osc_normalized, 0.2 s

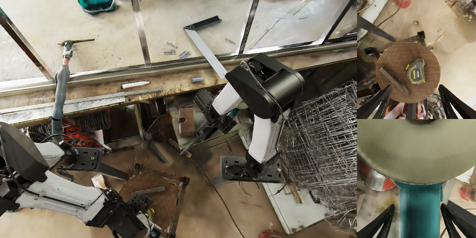R 228 -240 31, 33 -32 -89, -69 -72 1, 90. L -176 57 65, -14 -26 -96, -88 48 0, 91. Camera -101 -67 823, 37 2 -93, 6 -100 0

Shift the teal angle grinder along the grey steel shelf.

[0.000, 0.000, 0.000, 0.000, 0.000, 0.000, -0.91, 0.001, -0.002, 0.002, 0.000, 0.000, 0.000, -0.94]
